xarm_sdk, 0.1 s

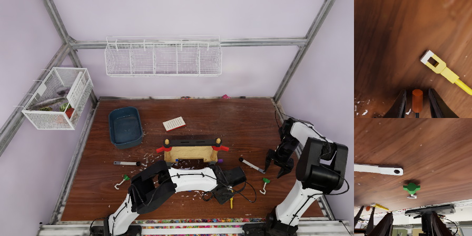R 224 -361 68, -37 21 -90, -51 -86 1, 49. L 157 -131 14, 13 -24 -96, -87 -50 0, 32. Camera -121 63 886, 63 -1 -78, -1 -100 0
right.set_servo_cartesian([224.2, -361.2, 68.5, 179.5, 25.4, -31.2])
right.set_gripper_position(470)
left.set_servo_cartesian([156.7, -131.5, 14.4, 179.8, -15.7, -60.0])
left.set_gripper_position(311)

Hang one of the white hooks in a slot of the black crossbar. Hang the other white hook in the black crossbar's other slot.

right.set_servo_cartesian([226.0, -359.4, 68.5, 179.5, 25.4, -30.7])
right.set_gripper_position(472)
left.set_servo_cartesian([155.9, -129.0, 36.2, 179.7, -15.9, -60.5])
left.set_gripper_position(314)
